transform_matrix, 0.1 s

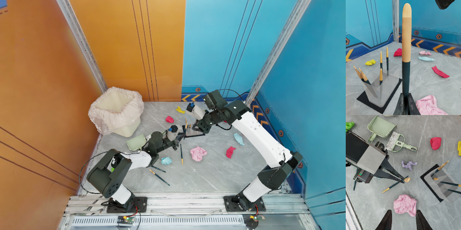R 297 -51 283, 27 49 -83, 87 -50 -1, 32. L 316 3 176, 51 -85 -10, -85 -52 4, 6. Camera -121 64 867, 65 0 -76, -1 -100 -1
right matrix: 0.423 0.866 0.267 0.297 0.716 -0.501 0.487 -0.051 0.555 -0.015 -0.831 0.283; gripper: 0.032
left matrix: 0.085 -0.853 0.514 0.316 -0.065 -0.520 -0.852 0.003 0.994 0.039 -0.099 0.176; gripper: 0.006

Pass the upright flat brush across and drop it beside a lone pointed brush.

right matrix: 0.424 0.865 0.267 0.297 0.716 -0.501 0.486 -0.051 0.555 -0.015 -0.832 0.283
left matrix: 0.021 -0.858 0.513 0.317 -0.014 -0.513 -0.858 0.000 1.000 0.011 -0.022 0.200; gripper: 0.000
